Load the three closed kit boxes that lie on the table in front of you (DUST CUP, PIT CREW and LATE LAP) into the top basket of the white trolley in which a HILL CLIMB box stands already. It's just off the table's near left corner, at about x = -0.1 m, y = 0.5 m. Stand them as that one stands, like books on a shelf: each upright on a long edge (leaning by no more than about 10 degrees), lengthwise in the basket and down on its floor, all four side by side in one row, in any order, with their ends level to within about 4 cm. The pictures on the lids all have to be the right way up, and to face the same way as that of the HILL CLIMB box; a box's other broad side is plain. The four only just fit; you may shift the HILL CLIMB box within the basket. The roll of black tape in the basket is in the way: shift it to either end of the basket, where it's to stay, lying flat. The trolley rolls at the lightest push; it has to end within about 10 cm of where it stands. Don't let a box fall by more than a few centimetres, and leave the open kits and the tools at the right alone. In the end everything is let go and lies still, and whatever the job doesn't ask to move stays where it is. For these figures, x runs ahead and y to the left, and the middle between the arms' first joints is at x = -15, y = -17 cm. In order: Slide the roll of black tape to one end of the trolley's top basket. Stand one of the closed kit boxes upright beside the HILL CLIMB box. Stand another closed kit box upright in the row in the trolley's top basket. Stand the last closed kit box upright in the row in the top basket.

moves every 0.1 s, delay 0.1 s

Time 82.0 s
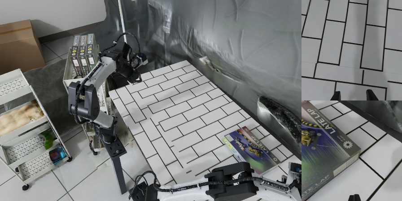C546 R638713346528548583596491473000 L491684460550580534556500417026

R500496500 L584510488513526492495
R500496499 L586512488512525491493
R500496500 L587513487511525491495
R500495500 L589512485510525490493
R500495500 L590510483510525489495
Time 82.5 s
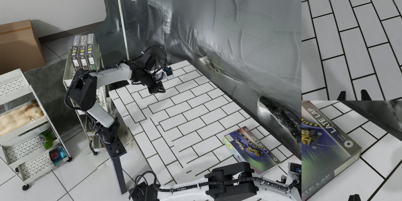C546 R638714346527548583596491473000 L523693449564575516519505402015

R501495499 L592508481510526487495
R501494499 L595502480511527485500
R501494500 L600495479510529482500
R501494500 L602493476509530481500
R501494500 L601495474507531482495
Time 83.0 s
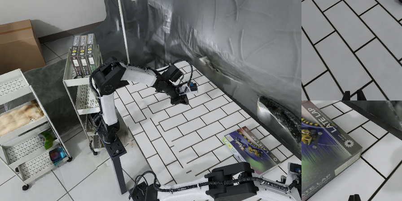C546 R638714346527548583596492473000 L555706439570572498486510401008

R501494499 L599499471506532483495
R501494500 L597502469505532484500
R500494500 L594505467504533485500
R500497501 L584509465502532487500
R499499502500499499500 L573514463501531490500
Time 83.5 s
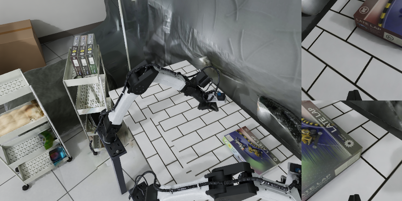C546 R637714346527548583596492474000 L593711430575562476455521413000

R498506507500498500500 L546523463499525496500
R497513511501497502500 L526529463497520500500
R496521516501496504500 L507533465496515505500
R494529520501496506500 L502532469495511505500
R494532520501496507500 L500527474496509504500
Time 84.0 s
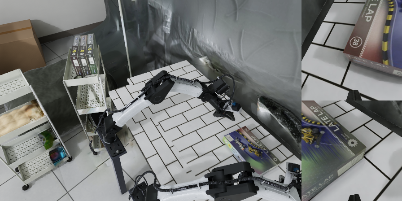C546 R636716348525549584597493475000 L609719420570559460437525426000

R495529516501497506500 L500523477496507503500
R497522511501498504500 L500518482496506502500
R498516507501498503500 L500516485496506502500
R499513505 L500513488496505501500
R499511505 L501510489497505501500
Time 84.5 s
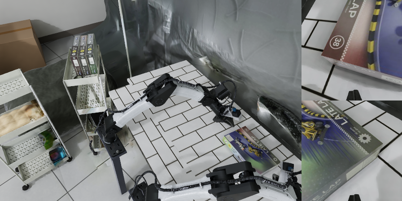C546 R635723352520550585598498478000 L609725416566561457434521428000

R499508505 L501508489497504500500
R500506505 L501507489497504500500
R500506505 L502507489497504500500
R500506505 L502507490497504500500
R500506505 L502507490497504500500
R500506505 L502507490497504500500
R500506505 L502507490497504500500
R500505504 L502507490497504500500
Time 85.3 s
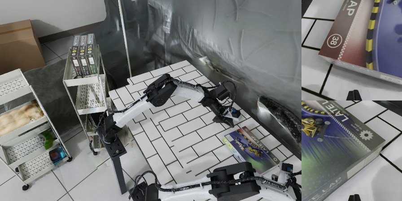C546 R634725352519550585598499479000 L609726415566562456433521429000

R501501503 L501506491497504500500
R502497502 L500503493498503500500
R502495501 L500499497
R502495501 L501497499
R501496501 L501497499
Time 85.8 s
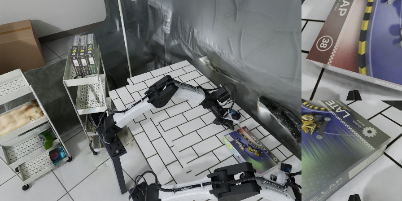C546 R634727353518550585598500479000 L609728413564561453431519430000

R501496501 L500498500
R501496501
R501496501
R501496501
R501496501
R500496504 L499501496
R499496508501499500500 L499503493499502501500
R497496514501497500500 L499503485499503502500
R495496519501496500500 L498504478498505502500
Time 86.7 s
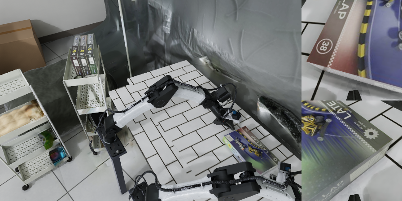C546 R634727354517550585598500480000 L609727413564560453431519431000

R491495522503495502500 L499501472498506501500
R488495522505495504500 L500497469497508499500
R488493521505495505500 L500494470496508498500
R486491522506495505500 L500491468496508498500
R485477523506496506500 L498476469494508497500
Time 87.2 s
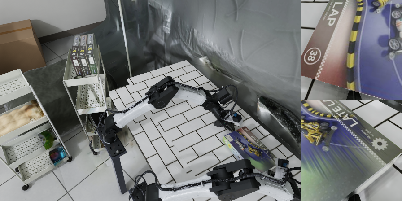C546 R633726357515550585598500483000 L609728409562561450428518432000

R483464523506497508500 L497460471493508496500
R479449525506498510500 L494442472491507495500
R477433526507499512500 L492425473489506495500
R465427530505502520500 L479417479484501501500
R455426535504504527500 L468414484479497506500
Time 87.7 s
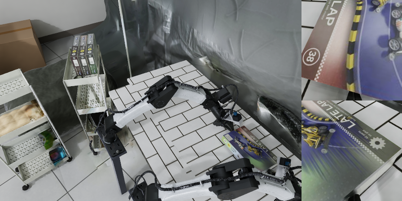C546 R632722358514550585598508480000 L607725408560562449428512431000

R442434540501506536500 L454422490473492514500
R431450541500507545500 L445435494469488521500
R425466539497509551500 L441450494467486527500
R423474536495512555500 L440457493466485529500
R422476533493513555500 L439460492465484530500
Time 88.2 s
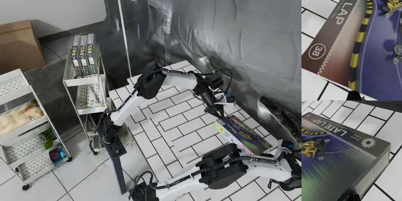C546 R619704366504555583586541469000 L590709415555563446446477419000

R423473532491514555500 L438460491464483531500
R423473531490515553500 L438462491465482531500
R423474530489516552500 L438465491465481531500
R422478528487517551500 L438470491465480532500
R424480528486517550500 L438472490465480532500
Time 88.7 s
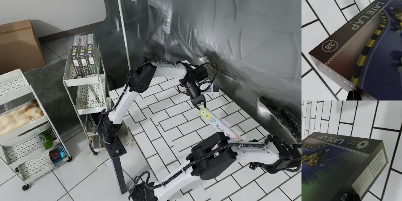C546 R598702375485563577544573448000 L568705423545566440490436423000

R429482526487515544500 L443474489469482527500
R433485523489513539500 L446475487472484522500
R438487520491510532500 L451476485476487516500
R441488519492508526500 L456476485478489512500
R451488516495505520500 L467476484481492507500
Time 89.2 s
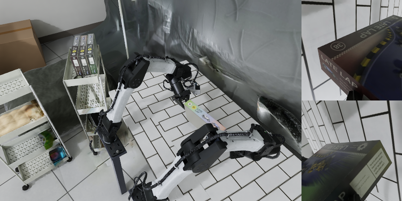C546 R580702382470565570502574433000 L548707429539565435533424443000

R460488514497504515500 L476476482484495504500
R472494512499502510500 L487481479486497501500
R478501510501501508500 L492487477487499499500
R481507510501500506500 L495493477488499499500
R482512510502499506500 L498499478488499498500
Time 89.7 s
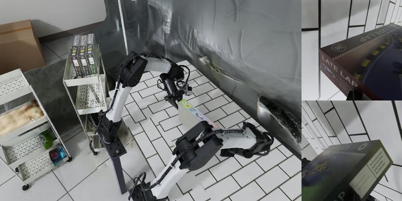C546 R573705384465565567489568428000 L541710430537564433543424451000

R484514511502499506500 L500502480488499498500
R484517511502498506500 L501505481488499498500
R484516511502498506500 L501505481489499498500
R484516510502498506500 L501505481489500498500
R484511510502498506500 L501500482489499498500
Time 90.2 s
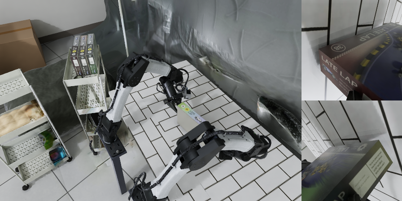C546 R572710383465565567488568427000 L540715429537564432544424452000

R484507510502498505500 L501496482490499498500
R486506507501499505500 L499498485491499500500
R487507505499499504500 L497500487492499501500
R490507501498500504500 L494502491494499502500
R493509498497500503500 L492504494495499503500
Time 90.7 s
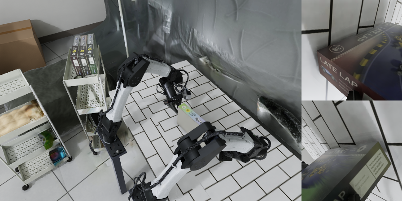C546 R573713383466566567489568427000 L540716429537563432543423452000

R497509493497500503500 L488504499495500505500
R500509487497499503500 L484505503495500507500
R502508485498499502500 L482504504495501508500
R503504484 L481502504495501508500
R500501487 L483499504497500506500
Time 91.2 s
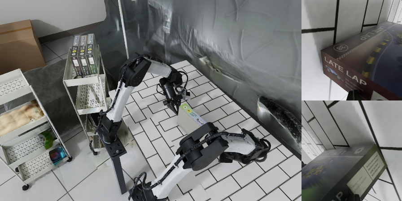C546 R574715382465567565489567426000 L539718430535562430544423454000

R500500489 L485498502498500505500
R498500491498500502500 L487498500498500505500
R498500492498500502500 L488499499498500505500
R498501492497500502500 L488499500498500505500
R498501492497501502500 L489499500498500505500
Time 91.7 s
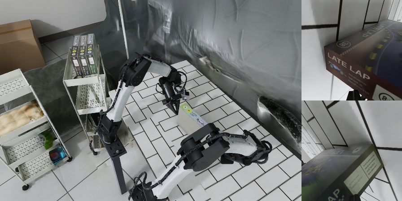C546 R574715381464567566490567426000 L538718431535562429544423454000

R498501492497501502500 L489499500498499505500
R498501492497501502500 L489499500498499505500
R498501492497501502500 L489499500498499505500
R498501492497501502500 L489499500498499505500
R498501492497501502500 L489499500498499505500
R498501493498501502500 L489499500498499505500
R498501494 L490500500499499505500
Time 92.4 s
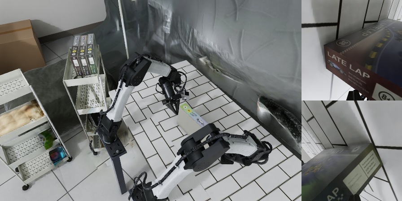C546 R574715380464566566489567426000 L538717431534561429545423455000

R498502496 L492500500500500504500
R498502497 L494501499500501503500
R498502497 L495501499
R498502497 L496501500
R498502497 L497501500
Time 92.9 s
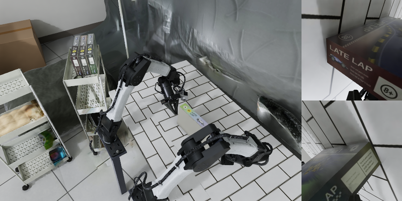C546 R574715380464566566488566426000 L536717430533561428547423457000

R498502497 L497501501
R498502498 L497501501
R498501498 L497502501
R498501499 L498502501
R498501499 L498502501
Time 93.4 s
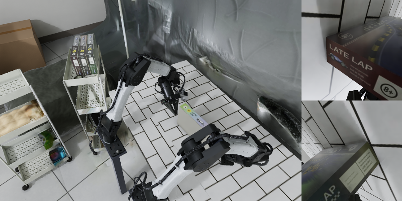C546 R574715379464567565488566426000 L536717430533561428547423457000

R498501499 L498502501
R498501499 L498502501
L498502501
R498501499 L498501501
hold
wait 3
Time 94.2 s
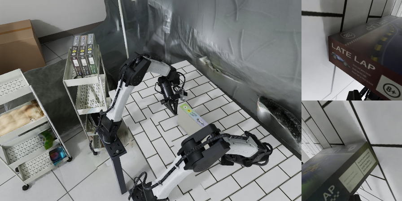C546 R574715379464567565488566426000 L535717430532562428548424456000

hold
hold
hold
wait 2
R501494499 L499495502
R502490497 L498491503
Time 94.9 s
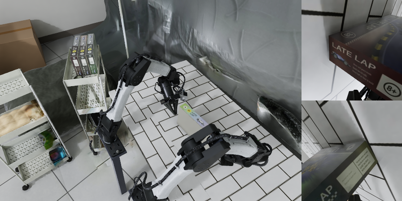C546 R574716379463567565488565425000 L535717431532562428548424456000

R505478493499499497500 L494479504501501499505
R509467490499498495500 L490469504502502498505
R515458486499494484514 L483459499509511492511
R516454482498491475510 L478450493515518486511
R515456479496487467527 L476444486524530477524
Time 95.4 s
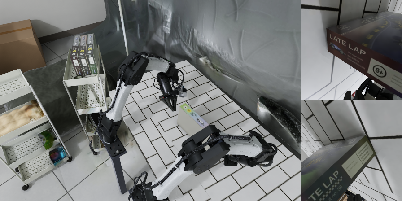C546 R576710375465570563492564424007 L533711433530563429544424452008

R517457479494485460519 L478444483530537470518
R520461479492484458532 L486452483534544466524
R522465479491485457522 L493460483536549465515
R526470479490486456532 L507469487536553466524
R528473479490486456521 L517474492537555468516
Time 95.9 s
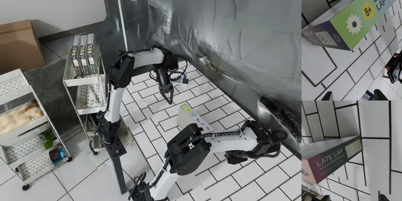C546 R579696367486584552530553421055 L527694429526577442489443419047

R530472477488487455529 L529481498535554471522
R533469477487488453518 L537488501533553475514
R535473477487490455515 L537503500526543482510
R537477479488491457506 L533518499520533488500
R538489485491494466500 L522527495513520493500
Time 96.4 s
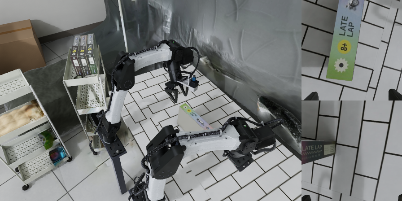C546 R581690358516591539560522423092 L539687428523589460428488432074

R537498490495497474500 L520526495509512493500
R534498496498499480500 L516523494506506495500
R530494499500500483500 L514519494504503496500
R527487502501500485500 L513512496503502495500
R525484503502500486500 L511508497502501496500
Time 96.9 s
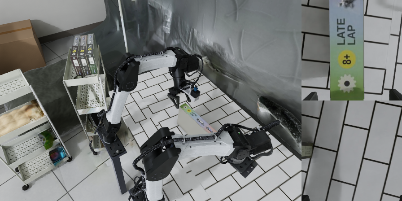C546 R585694354528590533566507425093 L542695426520591463419494442075

R522484503502500487500 L509506497502501497500
R521485503502501488500 L507505497502501497500
R520485503502501488500 L507505497502501497500
R520485503502501489500 L507505496502501497500
R520486503502501489500 L506504496
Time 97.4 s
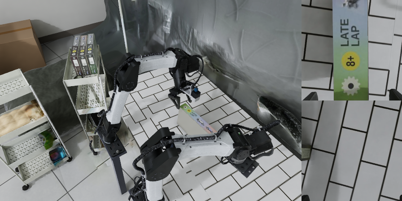C546 R586694353529590533566506425093 L543695426521591464419496442075

R519486503502501489500 L506504496
R519486503502501489500 L506504496
R519486503502501489500 L506504496
R519486503502501489500 L506504496
R519485503502501489500 L506504496
R518486503502501490500 L506504496
R515488502501501491500 L505502496
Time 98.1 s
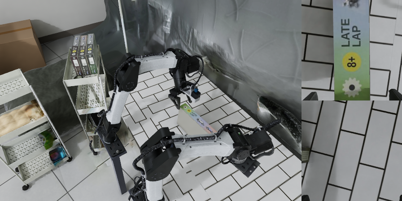C546 R587693354531589534566505425093 L544696426521591464419496442075

R513489502501501492500 L505501497
R512489502501501493500 L504501497
R511489502501500493500 L504501497
R511489502501500493500 L503501497
R511489503502500493500 L503501497
R511489502502500493500 L503500497
R511489502502500493500 L504500497
R511489503502500493500 L504500497
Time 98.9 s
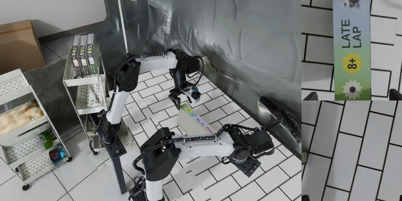C546 R588693354533588533566504425093 L544697426521591465419497442075

R511489503502500493500 L504500497
R510489503502500493500 L504500497
R510489503502500493500 L504500497
R510489504502500494500 L503499497
R510489503501500494500 L502498499
R510489503502500494500 L501498500
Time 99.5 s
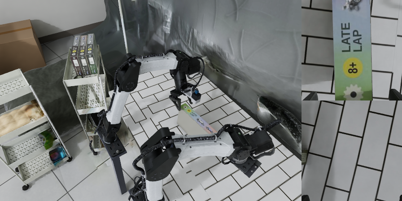C546 R588693353533588533566504425093 L545697425522591465418498443075

R510489503502500494500 L500497500
R510489504502500494500 L500497500
R510489504501500494500 L500497500
R510489503502500494500 L500497500
R510489503502500494500 L500497500
R510489503502500494500 L500497500
R510489503502500494500 L500497500
R510489503501500494500 L502501496
R510490503501500494500 L504505493
R508490503501500494500 L506512489
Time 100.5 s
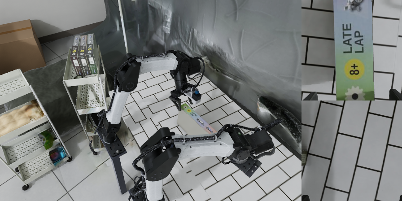C546 R589693353534588533566503425093 L545698425522591465418498443075

R507491503501500495500 L508515488
R507491503501500495500 L508513491
R506492502501500496500 L509510495
R505492502501500496500 L508503499501499497494
R505492502501500496500 L505500501501499498494
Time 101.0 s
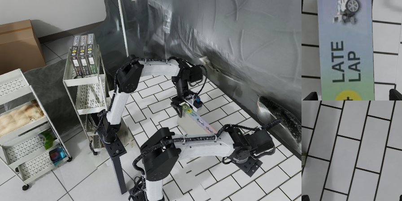C546 R590692354535587534566503425093 L547705420521591464418497444074

R505492502501500496500 L503498501500499499488
R505492502501500496500 L502498501500499499488
R505492502501500496500 L502498500500500499488
R505492502501500496500 L502498500500500499488
R504493502501500497500 L502498500500500499488
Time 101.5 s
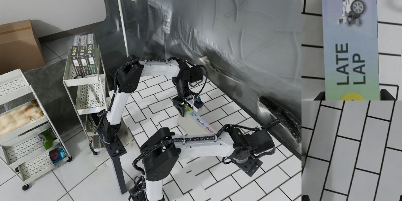C546 R590692354536587534566502425093 L547705420522591465418498443054

R503494502 L501498501500500499488
R502495501 L501498500500500499488
R502496501 L501498500500500499488
R502496501 L501498500500500499488
R502496501 L501498501500500499488
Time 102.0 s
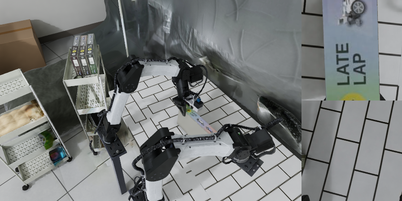C546 R591691354537587534566501425093 L547705420522591465418498443038

R502496501 L502498501500500499488
R502496501 L502498501500500499488
R502496501 L501498501500500499488
R502496501 L501498501500500499494
R502496501 L501498500500500499494
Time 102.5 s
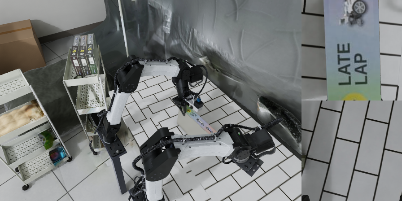C546 R591691354537587534566501425093 L547705420522591465418498443034

R501497501 L503492500500500499494
R500498501 L504485501500500498504
L505470502500499496500
L506455502499498494500
L494444511498487493500
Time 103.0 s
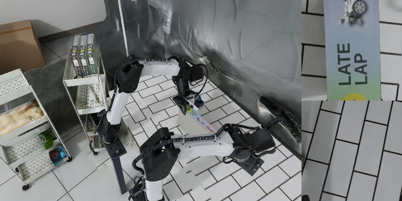C546 R591691354537586534566501425093 L548702421523591466418499443034

L479440520496476493500
L455437534494460493500
L440437547492449492500
L431442551491445491500
L432446551492445490500
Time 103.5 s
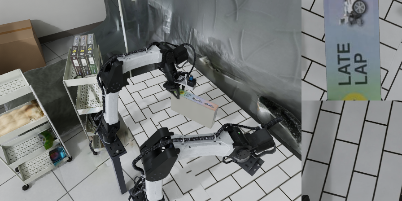C546 R591690354538586534566501425093 L535682434541589479446505416034

L431451547492447490500
L430452545493449489500
L427454542495451488500
L425454539496452487500
L424451534500453486500
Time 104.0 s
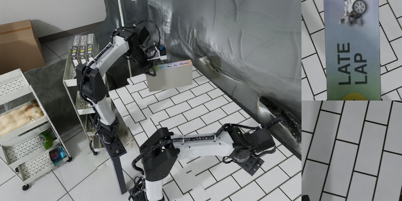C546 R591690354538586534566501425093 L504666456553584512517503401034

L424446531503454485500
L423443525507454485500
L422443522510455486500
L420446516511455487500
L418447514513455489500
